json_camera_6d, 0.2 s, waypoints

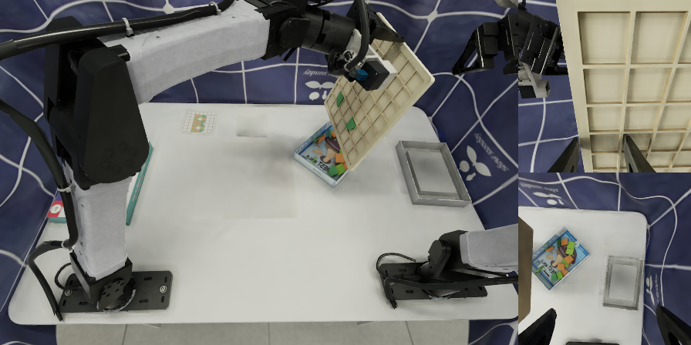R 385 -178 453, -7 11 99, 100 -4 7, 92. L 221 -207 455, 95 11 30, -31 59 75, 39. Camera 571, 3 -56 -83
{"right": {"position": [0.385, -0.178, 0.453], "rotation": [-0.045, -0.993, 0.110, 0.997, -0.037, 0.073], "gripper": 0.092}, "left": {"position": [0.221, -0.207, 0.455], "rotation": [0.095, 0.801, -0.592, -0.306, 0.589, 0.748], "gripper": 0.039}}

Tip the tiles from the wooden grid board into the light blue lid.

{"right": {"position": [0.385, -0.178, 0.453], "rotation": [-0.045, -0.993, 0.109, 0.997, -0.037, 0.073], "gripper": 0.092}, "left": {"position": [0.227, -0.207, 0.460], "rotation": [0.122, 0.817, -0.564, -0.346, 0.568, 0.747], "gripper": 0.000}}
